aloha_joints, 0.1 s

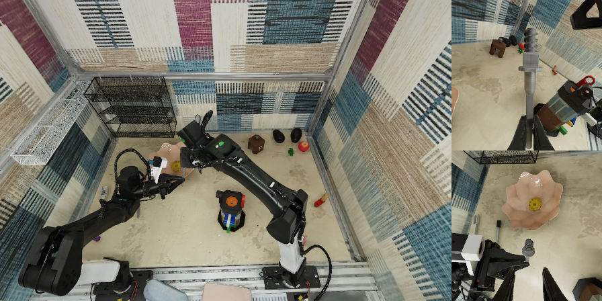R joints 50 108 123 -64 6 39, 328 53 298, 49 43 -76, 24 -90 -36, 30. L joints -12 76 33 27 53 -11, 311 101 192, 39 -90 -17, -80 -43 42, 6. Camera -132 -73 893, 64 -1 -77, -3 -100 -1
[-0.218, 1.334, 0.580, 0.468, 0.932, -0.197, 0.07, 0.881, 1.885, 2.148, -1.110, 0.109, 0.686, 0.32]

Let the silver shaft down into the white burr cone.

[-0.218, 1.337, 0.561, 0.544, 0.957, -0.179, 0.00, 0.883, 1.885, 2.142, -1.106, 0.107, 0.687, 0.33]
